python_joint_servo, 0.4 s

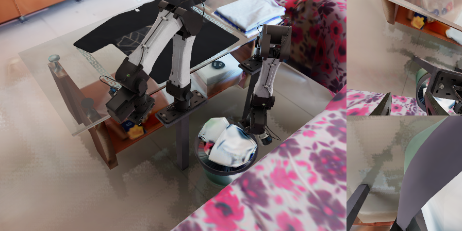R joints 131 141 52 -5 7 -44, -160 -10 241, 14 3 -99, 8 100 4, 3. L joints 102 81 54 -73 14 84, 1 420 526, 28 -11 -95, 30 -93 19, 47. Camera -642 733 1339, 53 -38 -76, -61 -79 -3
right.servo_j([2.280, 2.454, 0.903, -0.094, 0.124, -0.771])
right.gripper.move(0.003)
left.servo_j([1.783, 1.419, 0.944, -1.266, 0.248, 1.471])
left.gripper.move(0.047)

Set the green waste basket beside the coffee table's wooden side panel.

right.servo_j([2.162, 2.501, 1.118, -0.192, 0.180, -1.058])
right.gripper.move(0.000)
left.servo_j([1.950, 1.643, 0.968, -1.115, 0.184, 1.621])
left.gripper.move(0.046)
